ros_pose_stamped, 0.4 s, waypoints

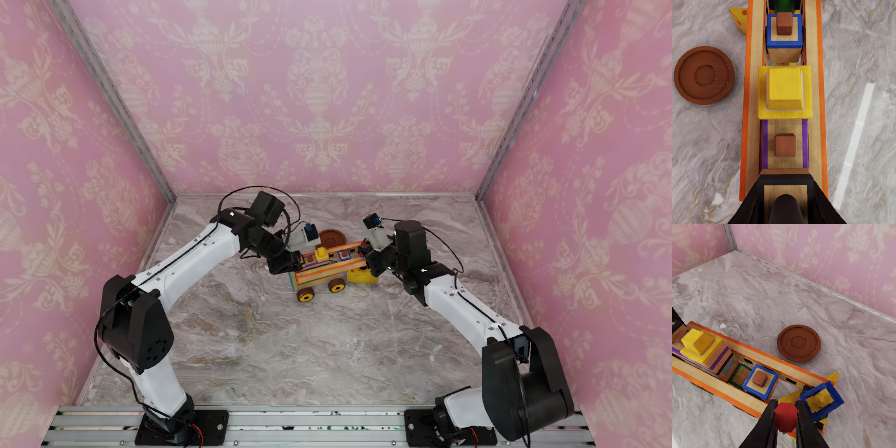R 381 -123 183, 66 57 -49, 65 -76 0, 14. L 351 55 158, 16 -47 -87, -95 -32 0, 31. Camera -114 -57 872, 64 1 -77, 0 -100 -1
right_pose: {position: {x: 0.3812, y: -0.1231, z: 0.1832}, orientation: {x: -0.810, y: -0.301, z: -0.472, w: 0.174}}
right_gripper: {position: 0.0142}
left_pose: {position: {x: 0.3505, y: 0.0548, z: 0.1582}, orientation: {x: 0.784, y: -0.565, z: 0.209, w: 0.149}}
left_gripper: {position: 0.0310}

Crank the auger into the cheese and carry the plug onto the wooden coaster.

right_pose: {position: {x: 0.3996, y: -0.1059, z: 0.1818}, orientation: {x: -0.812, y: -0.306, z: -0.464, w: 0.174}}
right_gripper: {position: 0.0000}
left_pose: {position: {x: 0.3470, y: 0.0587, z: 0.1533}, orientation: {x: 0.784, y: -0.569, z: 0.200, w: 0.148}}
left_gripper: {position: 0.0247}
